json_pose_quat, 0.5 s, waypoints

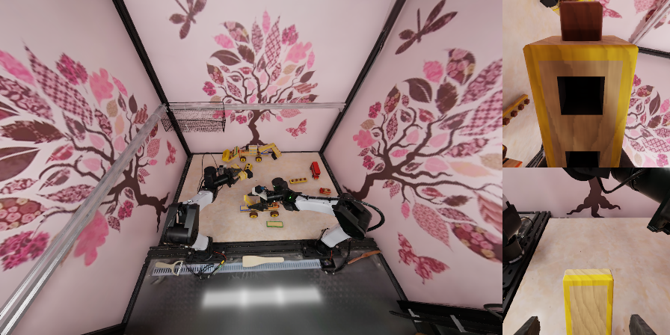R 211 68 168, 0 95 -30, 100 0 -1, 66. L 371 124 213, 50 -86 -12, 21 -2 98, 31. Camera -140 80 871, 64 -3 -77, -4 -100 0
{"right": {"position": [0.211, 0.068, 0.168], "rotation": [0.421, -0.571, -0.569, -0.416], "gripper": 0.066}, "left": {"position": [0.371, 0.124, 0.213], "rotation": [0.652, 0.705, 0.256, 0.116], "gripper": 0.031}}

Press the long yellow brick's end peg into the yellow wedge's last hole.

{"right": {"position": [0.214, 0.070, 0.174], "rotation": [0.423, -0.569, -0.564, -0.423], "gripper": 0.067}, "left": {"rotation": [0.651, 0.705, 0.256, 0.116], "gripper": 0.000}}
